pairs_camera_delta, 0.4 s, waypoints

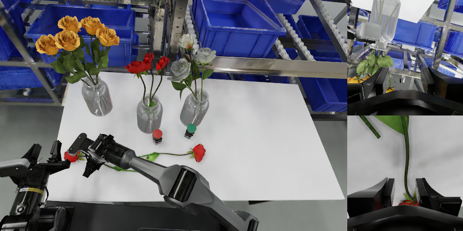R -287 162 787, -38 32 87, -41 78 -47, 31. L -378 95 619, -11 -75 66, -99 16 2, 48. Camera 845, 13 -47 -88

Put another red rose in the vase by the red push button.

R: position x=-14 y=+11 z=+28 rotation rx=+0.2 ry=+0.0 rz=+0.1 grip=-1 | L: position x=+0 y=+0 z=+0 rotation rx=+0.1 ry=+0.1 rz=-0.1 grip=+1
